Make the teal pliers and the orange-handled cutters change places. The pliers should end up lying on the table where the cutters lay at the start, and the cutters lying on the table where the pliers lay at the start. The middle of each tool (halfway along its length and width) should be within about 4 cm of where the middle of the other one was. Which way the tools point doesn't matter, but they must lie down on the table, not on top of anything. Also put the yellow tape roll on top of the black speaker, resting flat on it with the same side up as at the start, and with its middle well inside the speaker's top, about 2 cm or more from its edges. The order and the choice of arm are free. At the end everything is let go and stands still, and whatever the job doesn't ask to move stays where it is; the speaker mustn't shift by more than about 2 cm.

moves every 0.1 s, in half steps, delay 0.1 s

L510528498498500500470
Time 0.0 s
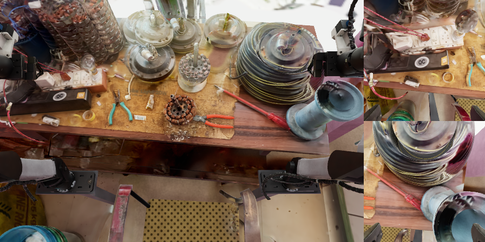C567 R605653358500590544600500501093 L382654355499590543600500502093

L520556497498500500470
L518552495498500500484
L522548499
L522544505508496502500
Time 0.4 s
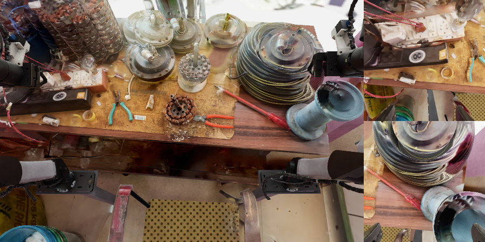C567 R605653358500590544600500501093 L385664354501592538600499501064

L528564501504496502500
L518542505504496502500
L516542507506494502500
L518548509506494502500
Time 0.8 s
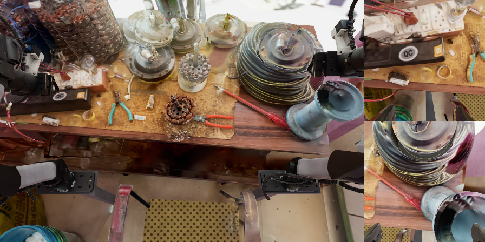C567 R605653358500590544600500501093 L389674353501593536600499500064

L526566501502496502500
L518546503
L516544507506494500500
L518548509506494500500
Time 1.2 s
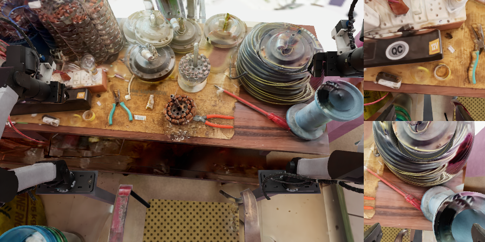C567 R605653358500590544600500501093 L393685352501594534600499500064

L526566503
L520548505
L520546507504496502500
L520546511506494502500
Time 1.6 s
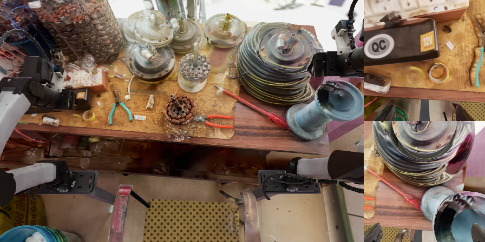C567 R605653358500590544600500501093 L397695350501595532600499499064

L524558507
L518554505502494500500
L514544509502494500500
L511534513504494500500
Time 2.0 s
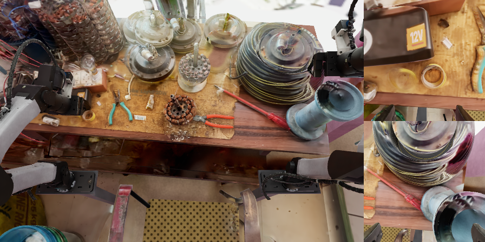C567 R605653358500590544600500501093 L401705350501595531600499499064

L512530509
L508528504
L506522504
L504520504
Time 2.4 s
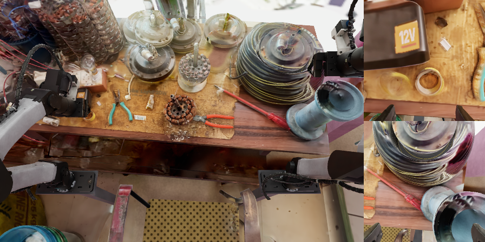C567 R605653358500590544600500501093 L403709350501595532600499499064

L504518504
L504518502
L504520500
L504516500
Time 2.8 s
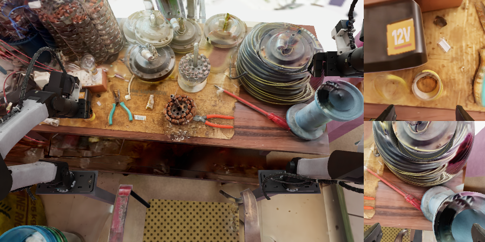C567 R605653358500590544600500501093 L404712350501595532600499500064

L500510500
L498504502
hold
L498504498
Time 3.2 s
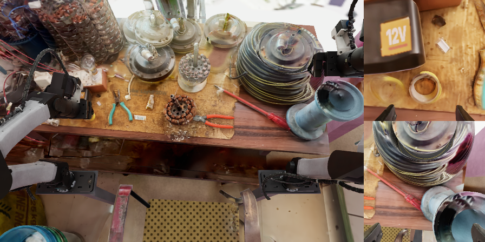C567 R605653358500590544600500501093 L404713351501595533600499500064

L498504498
L498504498
L498504498
hold
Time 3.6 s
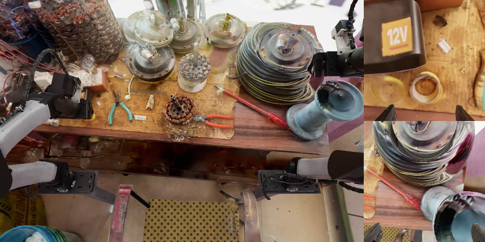C567 R605653358500590544600500501093 L404713351500595532600500501064

hold
hold
hold
L500518504
L500532508
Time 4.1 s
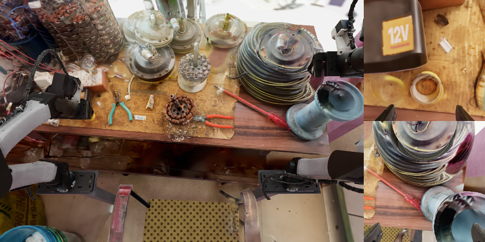C567 R605653358500590544600500501093 L404714351500595532600500501064

L499538512
L501532514
L501520516
L501516514
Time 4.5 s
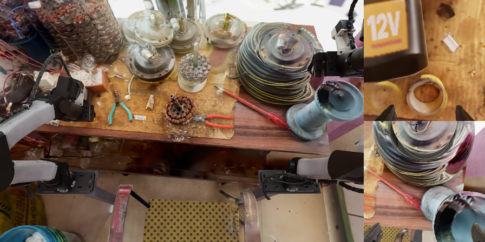C567 R605653358500590544600500501093 L404720351499595530600500501064

L499514512
L500514510
L500516510
L500516508
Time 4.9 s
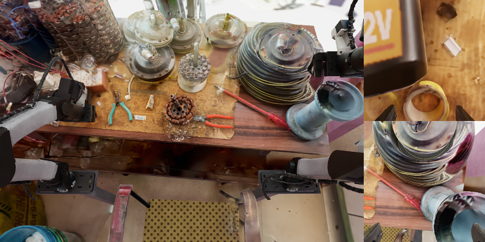C567 R605653358500590544600500501093 L404723351499595531600500501064

L500510508
L500504506
L500500506
L498498504
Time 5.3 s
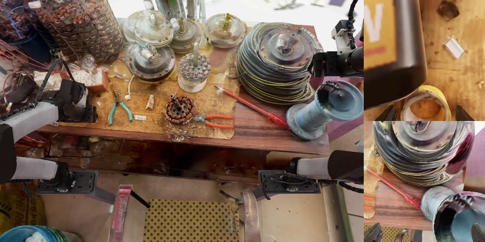C567 R605653358500590544600500501093 L404725352500595532600500501064

hold
hold
L500500502498502500460
L500500502498502500460
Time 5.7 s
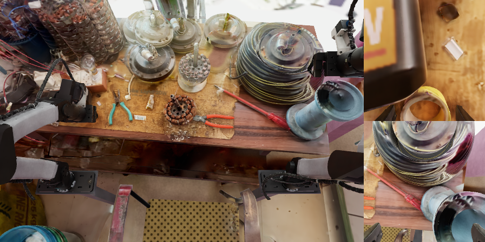C567 R605653358500590544600500501093 L404725352500595532600500501045

L502500502498502500460
L502498502500502500460
L502498502500502500460
L502498502500502500460
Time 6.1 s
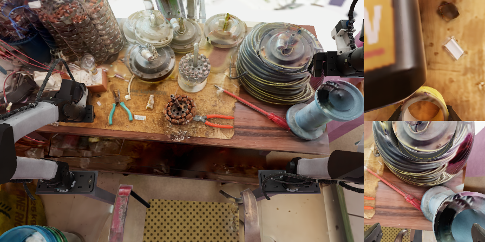C567 R605653358500590544600500501093 L404725352500595532600500501044

hold
hold
hold
hold
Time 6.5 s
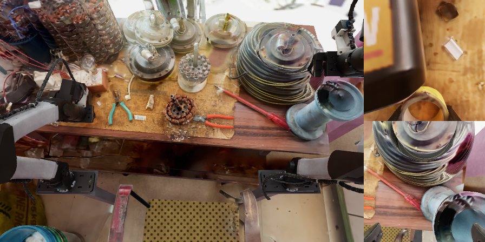C567 R605653358500590544600500501093 L404725352500595532600500500044

hold
L500490500
L500480500
L500470502
L500460502
L496444498
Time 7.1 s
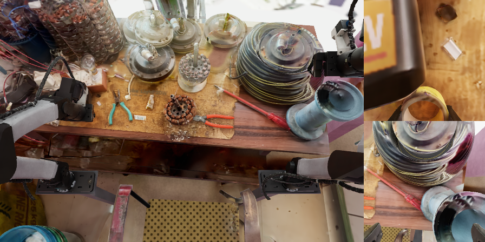C567 R605653358500590544600500501093 L404722353499595531600501500044

L494434492500500500490
L479422483496500500490
L465418474492498500490
L449426480488498499490
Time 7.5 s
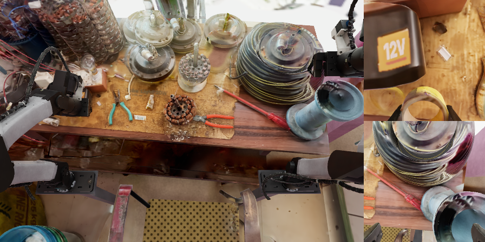C567 R605653358500590544600500501093 L402711354500595532600500501044

L445438487486502501490
L442462509484504501490
L443482527482506499490
L461498524484506499490
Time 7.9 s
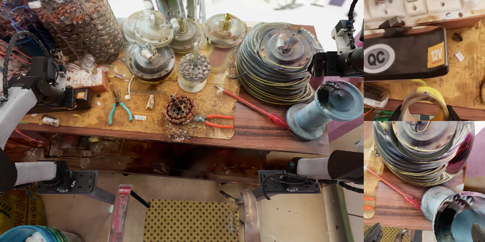C567 R605653358500590544600500501093 L392702357498596528600501503044

L469504531490506498490
L474504535494506498490
L472504537496504498490
L472506537
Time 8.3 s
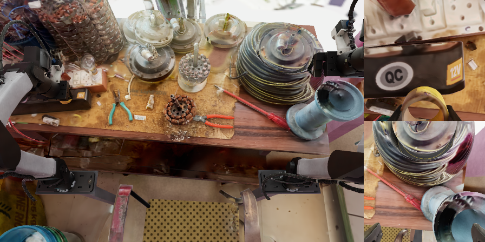C567 R605653358500590544600500501093 L387703363499597522600500502044

L479504529
L483502529
L487500523
L493506516
